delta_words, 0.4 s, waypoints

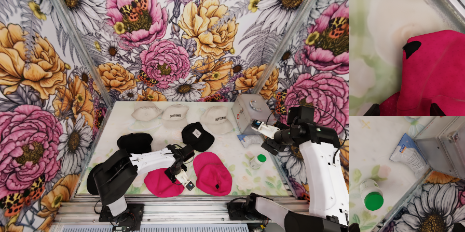R 444 542 320, 16 87 46, 59 -46 67, 92. L 16 768 216, 9 99 -9, -75 0 -67, 50. Camera 795, 0 76 64, 100 0 0

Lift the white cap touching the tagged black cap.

R left 46 down 18 away 18 tipaway 2 ccw 9 tipright 3 open 1 L left 3 up 34 near 2 tipnear 1 open 1
